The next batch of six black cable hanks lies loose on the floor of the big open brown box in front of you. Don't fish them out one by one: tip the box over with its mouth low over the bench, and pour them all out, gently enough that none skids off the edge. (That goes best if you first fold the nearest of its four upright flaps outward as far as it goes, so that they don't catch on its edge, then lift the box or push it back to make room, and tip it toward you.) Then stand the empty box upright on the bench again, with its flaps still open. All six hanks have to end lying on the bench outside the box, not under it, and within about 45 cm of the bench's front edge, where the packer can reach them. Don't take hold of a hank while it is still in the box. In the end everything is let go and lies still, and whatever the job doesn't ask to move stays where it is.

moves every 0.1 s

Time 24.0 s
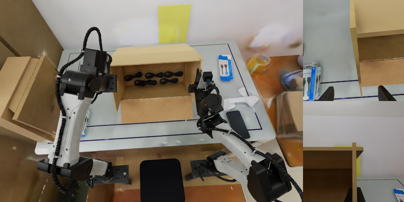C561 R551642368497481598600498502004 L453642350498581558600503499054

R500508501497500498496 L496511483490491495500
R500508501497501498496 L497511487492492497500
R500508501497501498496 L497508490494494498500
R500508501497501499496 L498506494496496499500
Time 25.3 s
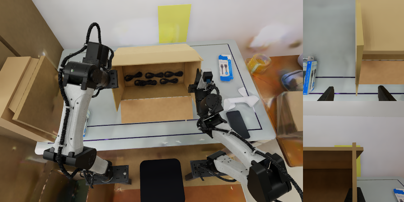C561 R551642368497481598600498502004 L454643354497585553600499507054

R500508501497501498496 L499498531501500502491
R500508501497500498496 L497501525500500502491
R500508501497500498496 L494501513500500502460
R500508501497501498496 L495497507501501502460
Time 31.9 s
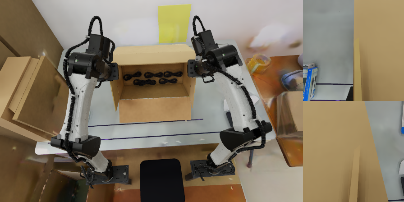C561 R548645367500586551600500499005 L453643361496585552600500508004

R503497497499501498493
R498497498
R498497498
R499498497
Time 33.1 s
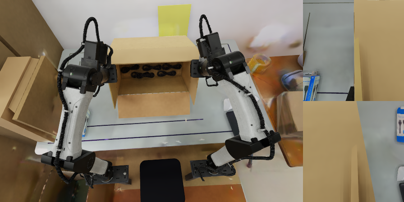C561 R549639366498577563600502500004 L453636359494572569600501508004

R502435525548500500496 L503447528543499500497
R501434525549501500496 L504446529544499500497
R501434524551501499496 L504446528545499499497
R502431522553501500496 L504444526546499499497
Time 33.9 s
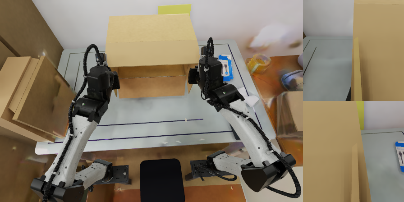C561 R548642371496544589600504502004 L452638364491536593600501510004

R504422507537502499496 L505433511529501498497
R505425503533502498496 L506439508526502497497
R506437500537502498496 L506451506530502498497
R506447498542502499496 L506460504536502498497
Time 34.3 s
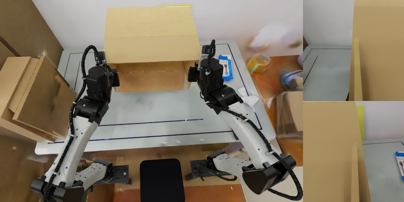C561 R548639373496533594600505503004 L452635366490526596600501510004

R505460496547502499496 L506473501541502498497
R504465497549502500496 L505478499543502499497
R503468492546502501496 L504478494540502499497
R504468484544502502496 L505475488536502499497
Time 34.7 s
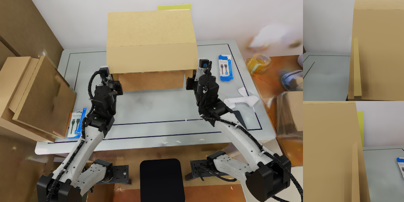C561 R548651373496520598600503503004 L452649366490509599599500510004

R505467477542502502496 L506472482533502500497
R506468473539502502496 L507474479530503499497
R507473472535502501496 L507480479526503499497
R506478475529502500496 L506486480522503498497
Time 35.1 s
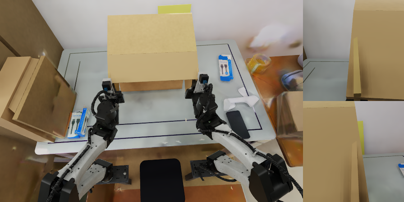C561 R549657367496501600600505504004 L453655360490495599599500510004

R505475481524502500496 L505484486518503498497
R505479483520502500496 L505487488515503498497
R505483484517502500496 L506490490513504498497
R505486484516502500496 L506493490512504498497
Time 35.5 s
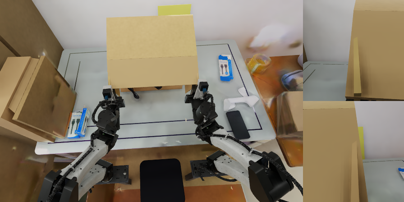C561 R548659363496493600600504505004 L453657357490488599599499510004

R505488486514502500496 L506495491511504498497
R505489488513502500496 L506495493509503499497
R505490490512502500496 L506496495508503499497
R505492491511502500496 L507497497507503499497
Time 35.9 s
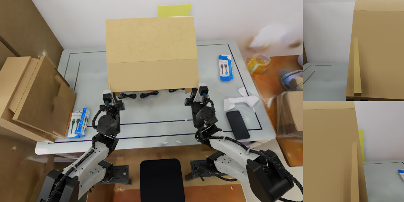C561 R549661361496489599600504505004 L453659354490484598599499510004

R505493491509502500496 L506499497506504499497
R505495491509502500496 L506500498506504499497
R505496492508502500496 L506501498505504499497
R506495493507502500496 L507499500504503499497
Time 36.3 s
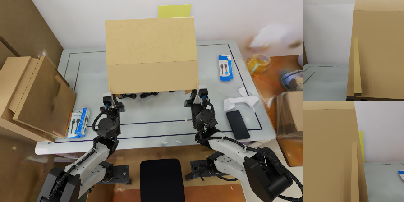C561 R548662360496486599600504505004 L453660353490481598599498510004

R506493494507502500496 L507498501504503499497
R505493494506502500496 L507498502503503499497
R505493495506502500496 L506498502503504499497
R505493495506502500496 L506498502503504499497
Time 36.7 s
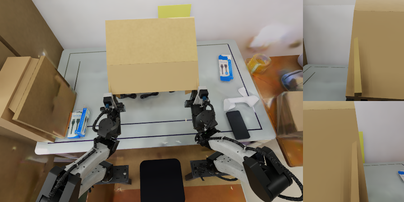C561 R549662360496485599600504505004 L453660353490481598599498510004

R505493496506502500496 L506499502503504499497
R504492497505502500496 L505499502502503499497
R504491497504502500496 L505499501502503499497
R503491498504501500496 L504498500501503499497
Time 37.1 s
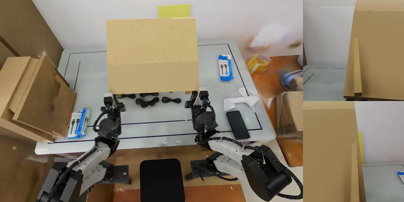C561 R549662359497484599600504504004 L454660353490480597599498510004

R503491498503501500496 L503498500501503499497
R501491499503501500496 L503498500
R500491499 L503497500
R499492499 L502497500
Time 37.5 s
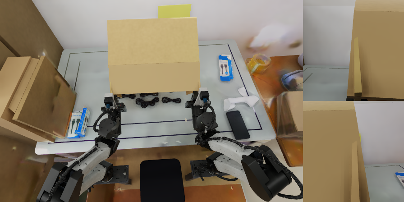C561 R550662359498483598600504502004 L454660353492480598600498508004

R499493500 L502497500
R498494500 L501497500
R498495500 L501497500
R498495500 L500497500
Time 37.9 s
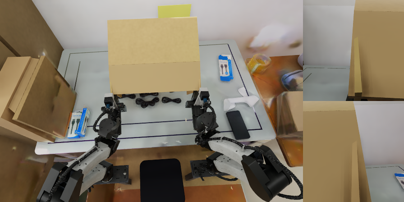C561 R550661359499482598600503502004 L455660353492480598600497507004

R498496500 L501497499
R498497500 L501497499
R498497501 L500497499
R498498501 L499497500
R499498501 L500497500
R498498501 L500497500
R498498501 L500497500
R498498501 L500497500
R498498501 L500498500
R498498501 L500497500
R498498501 L500498500
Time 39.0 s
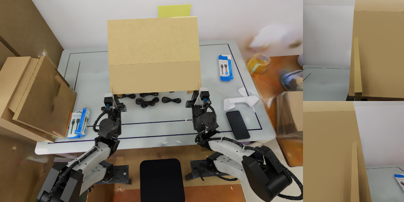C561 R550661359499481598600503502004 L455660353492479598600497507004

L500498500
hold
hold
hold
R499488505497499501496 L500486505497500500497
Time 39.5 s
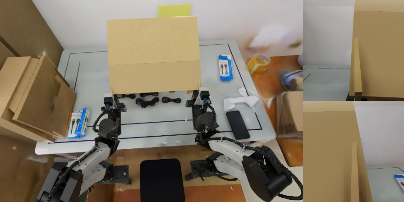C561 R550660359499481598600503502004 L454660353492479598600497507004

R499476509493499500496 L500474509493500500497
R498460516487499500496 L500457517487500500497
R498454521481498500496 L501452523480500500497
R497470526473498499496 L500468528472500499497
